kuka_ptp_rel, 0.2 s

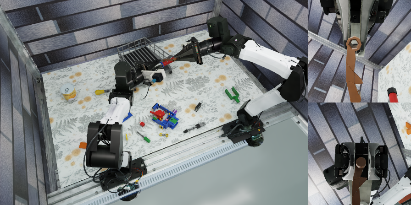R joints 26 68 66 -21 -51 94, 246 -39 337, 17 95 -25, -43 -15 -89, 12. L joints -27 69 41 32 46 59, 268 31 309, 29 -96 4, -44 -17 -88, 21. Camera -344 303 955, 55 -22 -81, -38 -92 0

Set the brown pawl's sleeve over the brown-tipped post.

R: PTP_REL {A1 0.00, A2 0.00, A3 0.00, A4 0.00, A5 0.00, A6 -0.06}
R: GRIP(0.0)
L: PTP_REL {A1 -0.84, A2 0.82, A3 0.71, A4 -0.64, A5 -0.61, A6 0.59}
L: GRIP(21.9)
